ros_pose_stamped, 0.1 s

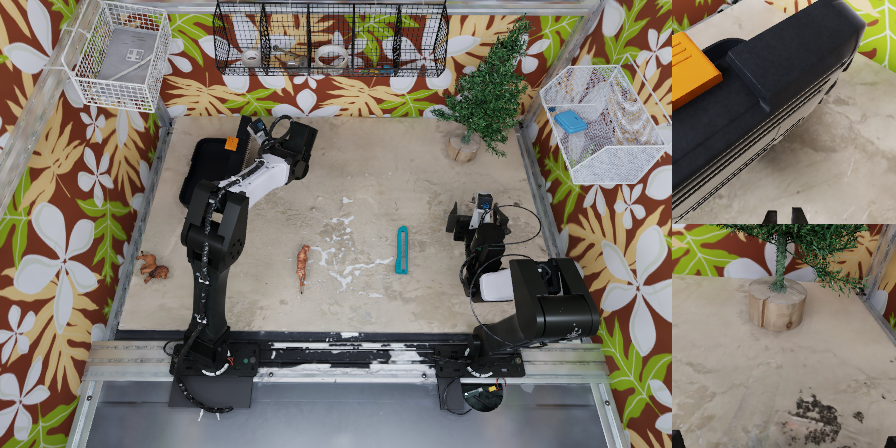R 355 -325 112, 96 -18 -22, -16 -98 10, 91. L 511 225 130, 63 58 -52, 67 -74 -2, 3. Camera -170 25 980, 48 0 -88, 0 -100 0
right_pose: {position: {x: 0.3553, y: -0.3250, z: 0.1116}, orientation: {x: 0.781, y: -0.029, z: 0.618, w: 0.089}}
right_gripper: {position: 0.0908}
left_pose: {position: {x: 0.5114, y: 0.2246, z: 0.1302}, orientation: {x: -0.816, y: -0.307, z: -0.454, w: 0.184}}
left_gripper: {position: 0.0032}

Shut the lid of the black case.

right_pose: {position: {x: 0.3553, y: -0.3251, z: 0.1118}, orientation: {x: 0.781, y: -0.030, z: 0.618, w: 0.090}}
left_pose: {position: {x: 0.5129, y: 0.2582, z: 0.1406}, orientation: {x: -0.823, y: -0.298, z: -0.450, w: 0.179}}
left_gripper: {position: 0.0024}
